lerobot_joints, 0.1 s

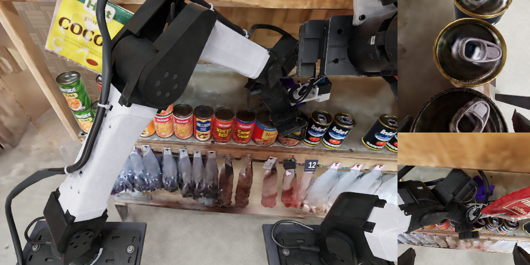R joints 47 43 66 -70 38 30, 191 -176 317, 82 -1 -57, 1 -100 4, 92. L joints -49 131 97 -24 24 30, 310 -232 52, 1 -63 -78, -100 -5 3, 92. Camera -129 12 494, 67 1 -74, 2 -100 0
{"right_j1.pos": 47.1, "right_j2.pos": 42.6, "right_j3.pos": 66.3, "right_j4.pos": -69.8, "right_j5.pos": 38.1, "right_j6.pos": 29.9, "right_grip.pos": 100, "left_j1.pos": -49.0, "left_j2.pos": 131.1, "left_j3.pos": 97.2, "left_j4.pos": -24.4, "left_j5.pos": 24.3, "left_j6.pos": 30.5, "left_grip.pos": 100}

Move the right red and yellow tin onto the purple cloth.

{"right_j1.pos": 47.1, "right_j2.pos": 42.6, "right_j3.pos": 66.3, "right_j4.pos": -69.8, "right_j5.pos": 38.1, "right_j6.pos": 29.9, "right_grip.pos": 100, "left_j1.pos": -49.3, "left_j2.pos": 131.1, "left_j3.pos": 97.0, "left_j4.pos": -23.3, "left_j5.pos": 23.2, "left_j6.pos": 30.0, "left_grip.pos": 100}
